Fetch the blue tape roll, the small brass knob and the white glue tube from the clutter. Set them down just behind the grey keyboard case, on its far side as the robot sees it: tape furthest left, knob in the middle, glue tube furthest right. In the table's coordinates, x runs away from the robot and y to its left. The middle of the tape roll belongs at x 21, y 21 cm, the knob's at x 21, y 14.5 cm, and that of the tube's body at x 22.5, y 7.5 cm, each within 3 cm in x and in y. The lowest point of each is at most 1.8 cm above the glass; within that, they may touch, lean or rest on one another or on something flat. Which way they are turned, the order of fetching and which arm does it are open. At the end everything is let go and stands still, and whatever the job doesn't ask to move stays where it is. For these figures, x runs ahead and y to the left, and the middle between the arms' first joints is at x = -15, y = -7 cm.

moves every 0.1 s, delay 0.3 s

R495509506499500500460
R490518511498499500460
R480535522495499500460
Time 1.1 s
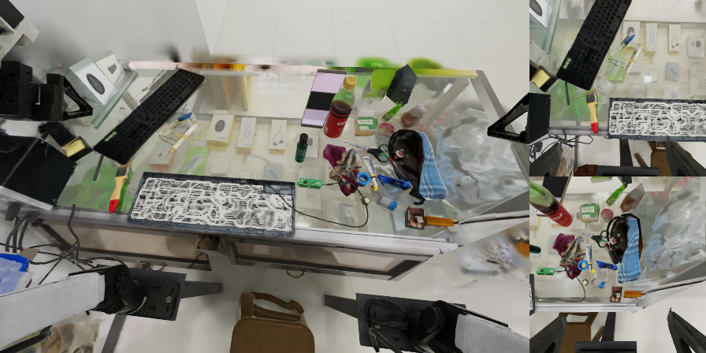C563 R591565301504589545599501490092 L412563317502588547600502493092

R474547530492499501470
R469558534488499501483
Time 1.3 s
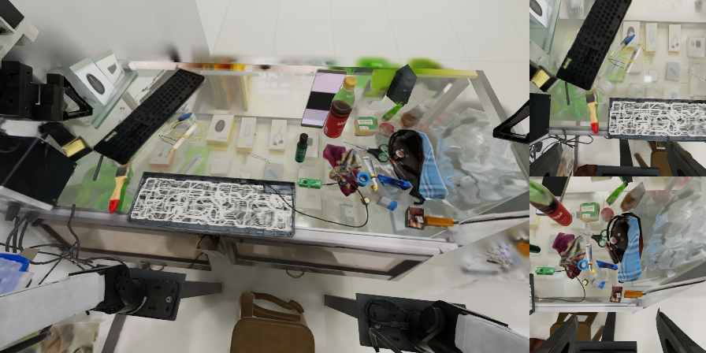C563 R591567302503590544600501491062 L412563317502588547600502493092

R469563535485499501500
R469562535485499500500
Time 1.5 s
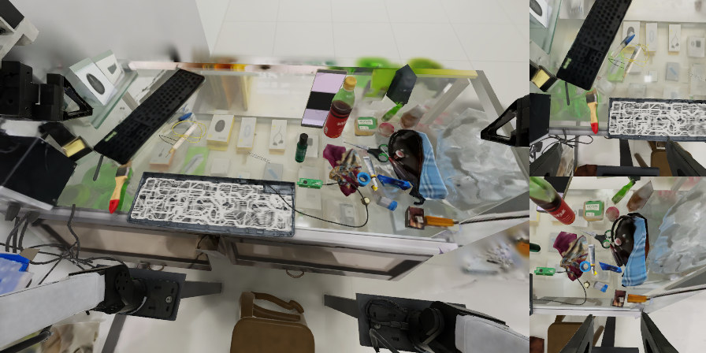C563 R588570304502590544600501493041 L412563317502588547600502493092

R469562535486499499500
R475559528489500499500
